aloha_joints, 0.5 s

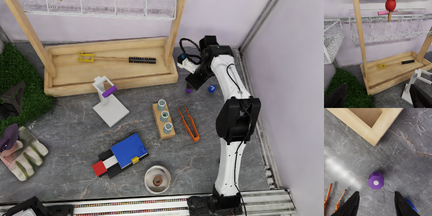R joints 3 136 125 -71 -8 -45, 496 -263 77, 15 14 -98, 72 -69 1, 53. L joints 25 53 53 -11 39 8, 326 333 346, 95 -25 -17, -25 -97 -1, 90. Camera 5 -6 865, 42 -13 -90, -6 -99 11
[0.434, 0.929, 0.919, -0.196, 0.675, 0.145, 0.99, 0.050, 2.370, 2.183, -1.234, -0.141, -0.781, 0.59]

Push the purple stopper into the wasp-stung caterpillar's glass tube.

[0.434, 0.929, 0.919, -0.197, 0.675, 0.145, 1.00, 0.059, 2.361, 2.159, -1.213, -0.144, -0.765, 0.59]
